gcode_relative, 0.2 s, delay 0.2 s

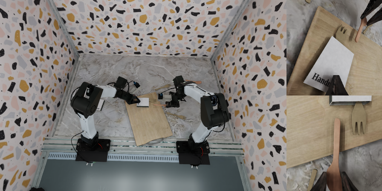R 269 -158 42, -3 41 -91, 100 1 -3, 26. L 293 39 40, -2 -79 -61, -74 -40 54, 0. Camera -190 14 960, 50 -1 -87, 2 -100 2

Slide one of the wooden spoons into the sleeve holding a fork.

T1 G91 G1 X-0.2 Y0.3 Z-0.3 A0.0 B0.3 C0.0 S10.4
T2 G91 G1 X0.0 Y0.0 Z0.0 A0.0 B0.0 C0.0 S0.3
